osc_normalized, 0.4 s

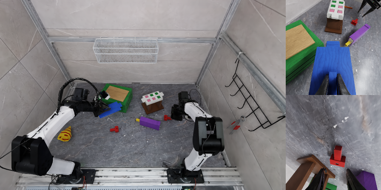R 363 -278 68, 31 20 -93, -95 17 -28, 34. L 337 150 195, 36 -69 -62, -86 -50 6, 12. Camera -138 -54 877, 65 -1 -76, -1 -100 1

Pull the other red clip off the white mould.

[0.000, 0.000, 0.000, 0.002, -0.002, 0.001, 0.27, 0.033, 0.088, -0.333, -0.004, -0.008, 0.018, 0.88]
